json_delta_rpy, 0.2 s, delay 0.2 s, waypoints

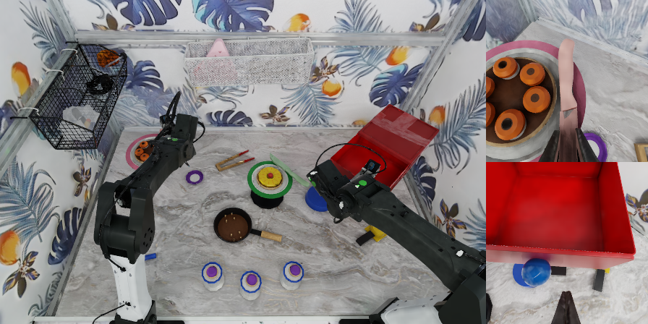R 303 -256 195, 54 -50 -68, -68 -73 1, 0. L 518 282 144, 62 37 -69, 49 -87 -3, 18. Camera -116 58 874, 62 -1 -78, -1 -100 1

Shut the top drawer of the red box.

{"right": {"position": {"x": 36.1, "y": -43.1, "z": -2.6}, "rotation": {"roll": 1.4, "pitch": 1.5, "yaw": -2.8}, "grip": 0.01}, "left": {"position": {"x": 0.0, "y": 0.0, "z": 0.3}, "rotation": {"roll": -0.3, "pitch": -0.5, "yaw": -0.1}, "grip": 0.00}}
